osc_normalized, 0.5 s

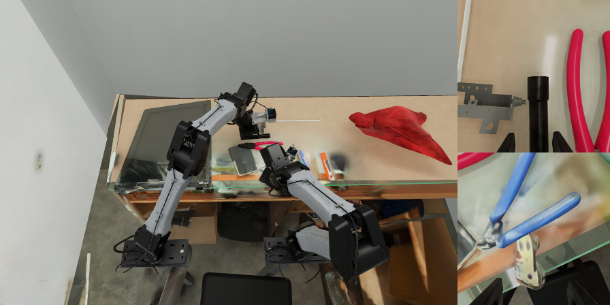R 229 -175 47, 37 -7 -93, -50 -86 -13, 56. L 439 -127 31, 5 -52 -85, -100 -8 -1, 33. Camera -159 13 937, 49 -3 -87, -2 -100 2

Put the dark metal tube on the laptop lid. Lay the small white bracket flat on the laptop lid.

[0.031, 0.000, -0.192, -0.100, 0.230, -0.014, -0.19, -0.045, 0.035, -0.122, 0.047, 0.068, 0.007, 0.32]
